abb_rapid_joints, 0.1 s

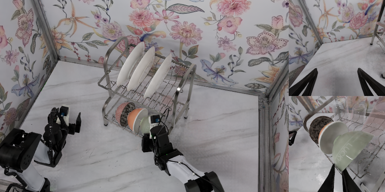R joints 37 87 43 8 -1 17, 333 -46 114, 63 51 -59, 45 -86 -25, 15. L joints -2 91 11 71 -8 9, 363 323 112, 98 13 -16, 10 -98 -18, 94. Camera -251 -175 1204, 58 14 -80, 24 -97 0
T_ROB_R: MoveAbsJ [37.4,87.2,43.3,8.1,-0.9,17.2], vmax, fine, tool0;
T_ROB_R: g_MoveTo 15.3;
T_ROB_L: MoveAbsJ [-1.6,91.1,11.0,70.6,-7.8,9.0], vmax, fine, tool0;
T_ROB_L: g_MoveTo 93.6;

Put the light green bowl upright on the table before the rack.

T_ROB_R: MoveAbsJ [36.5,87.5,39.6,18.9,-4.1,21.4], vmax, fine, tool0;
T_ROB_R: g_MoveTo 0.0;
